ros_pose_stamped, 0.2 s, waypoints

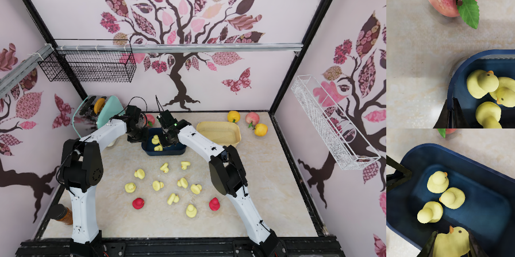R 462 73 88, 41 33 -85, 50 -86 -9, 37. L 501 205 51, 34 -10 -93, 2 -99 12, 6. Camera -64 -53 796, 65 -1 -76, -2 -100 0
right_pose: {position: {x: 0.4618, y: 0.0732, z: 0.0879}, orientation: {x: -0.932, y: -0.240, z: -0.248, w: 0.113}}
right_gripper: {position: 0.0371}
left_pose: {position: {x: 0.5013, y: 0.2051, z: 0.0508}, orientation: {x: 0.983, y: 0.020, z: 0.173, w: 0.055}}
left_gripper: {position: 0.0057}

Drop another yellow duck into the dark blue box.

right_pose: {position: {x: 0.4638, y: 0.0783, z: 0.0920}, orientation: {x: -0.928, y: -0.241, z: -0.258, w: 0.119}}
right_gripper: {position: 0.0000}
left_pose: {position: {x: 0.5013, y: 0.2051, z: 0.0507}, orientation: {x: 0.983, y: 0.020, z: 0.172, w: 0.055}}
left_gripper: {position: 0.0001}
